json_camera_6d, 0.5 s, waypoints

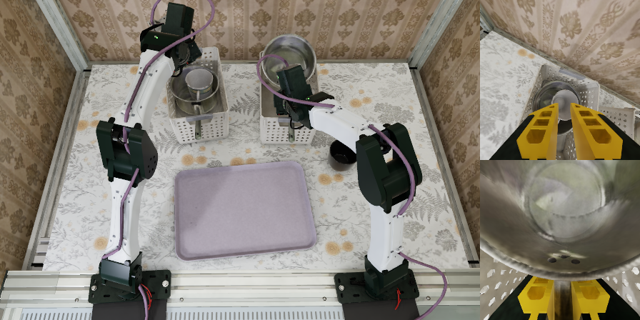R 140 -180 1059, -3 -29 96, 100 -8 0, 11. L -163 -291 1013, -7 -22 97, 87 -49 -4, 16. Camera 956, 0 -48 -88
{"right": {"position": [0.140, -0.180, 1.059], "rotation": [-0.076, -0.953, -0.295, 0.997, -0.081, 0.005], "gripper": 0.011}, "left": {"position": [-0.163, -0.291, 1.013], "rotation": [-0.486, -0.844, -0.227, 0.871, -0.490, -0.043], "gripper": 0.016}}

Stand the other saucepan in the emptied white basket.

{"right": {"position": [0.144, -0.145, 1.082], "rotation": [-0.075, -0.997, 0.009, 0.997, -0.075, 0.029], "gripper": 0.000}, "left": {"position": [-0.163, -0.291, 1.013], "rotation": [-0.486, -0.844, -0.226, 0.871, -0.489, -0.044], "gripper": 0.016}}
